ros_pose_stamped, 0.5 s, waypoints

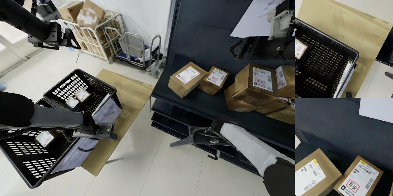R 272 -351 313, 83 2 -56, 2 -100 -1, 93. L 272 355 318, 46 -1 -89, 1 -100 1, 93. Camera -84 -4 552, 48 5 -88, 5 -100 -3
right_pose: {position: {x: 0.2724, y: -0.3513, z: 0.3130}, orientation: {x: -0.884, y: -0.009, z: -0.467, w: 0.009}}
right_gripper: {position: 0.0932}
left_pose: {position: {x: 0.2724, y: 0.3548, z: 0.3179}, orientation: {x: 0.971, y: 0.009, z: 0.239, w: 0.005}}
left_gripper: {position: 0.0932}

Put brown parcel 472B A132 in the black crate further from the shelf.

right_pose: {position: {x: 0.2703, y: -0.3360, z: 0.2879}, orientation: {x: -0.894, y: 0.048, z: -0.439, w: 0.070}}
left_pose: {position: {x: 0.2889, y: 0.2920, z: 0.3019}, orientation: {x: 0.974, y: -0.072, z: 0.201, w: 0.077}}
